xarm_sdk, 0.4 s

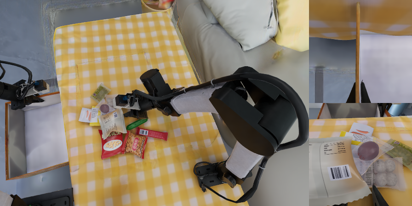R 283 14 15, 3 83 -55, 100 -1 5, 34. L 409 341 -50, 5 -42 -91, -99 -10 0, 4. Camera 90 -17 612, 32 -15 -93, -19 -98 9
right.set_servo_cartesian([283.4, 13.9, 14.7, 174.5, -56.5, 94.3])
right.set_gripper_position(316)
left.set_servo_cartesian([408.7, 341.5, -50.5, -179.8, -24.7, -84.2])
left.set_gripper_position(34)

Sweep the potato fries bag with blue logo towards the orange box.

right.set_servo_cartesian([289.8, 35.0, 7.3, 181.0, -53.9, 80.8])
left.set_servo_cartesian([408.6, 341.7, -50.6, -179.9, -24.8, -84.1])
left.set_gripper_position(0)
